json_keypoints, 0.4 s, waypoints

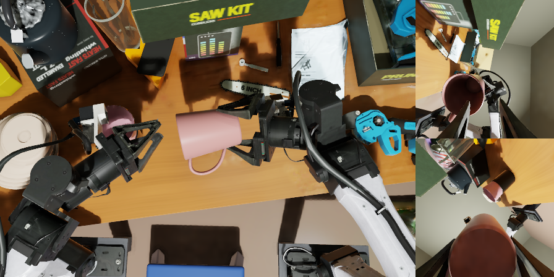R 282 -35 275, 15 92 -36, -65 -19 -74, 80. L 256 96 324, 64 -76 -15, 20 -3 98, 43. Camera 109 -3 954, 22 1 -98, 3 -100 0
{"right": {"points": [264.4, -145.6, 318.3, 314.3, -25.9, 311.5, 249.4, -44.4, 238.2]}, "left": {"points": [179.2, 187.0, 342.4, 262.0, 95.5, 354.9, 249.2, 97.2, 293.3]}}

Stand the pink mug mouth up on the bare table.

{"right": {"points": [261.3, -145.9, 325.3, 295.9, -28.8, 306.1, 257.9, -39.6, 262.3]}, "left": {"points": [177.9, 187.2, 342.8, 260.5, 95.7, 355.7, 248.2, 96.9, 295.0]}}
